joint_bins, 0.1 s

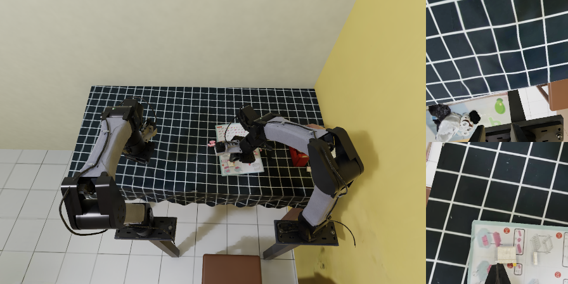R joints 33 100 66 -44 -25 -67, 249 -24 65, -9 46 -88, 98 22 1, 1. L joints 3 74 63 -78 1 18, 201 293 137, -1 0 -100, -25 -97 0, 25. Camera -174 30 879, 52 2 -85, 3 -100 -1

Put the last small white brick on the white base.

128 128 128 128 128 128 5 128 128 128 128 128 128 73
